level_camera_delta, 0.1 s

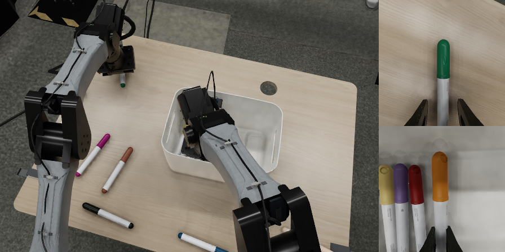R 41 769 328, 5 97 26, 97 1 -24, 13. L -198 784 594, 1 93 35, 99 -5 11, 39. Camera 807, 0 89 46, 100 0 0

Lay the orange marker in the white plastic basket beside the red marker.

R498509495497499500487 L501509499499501500501
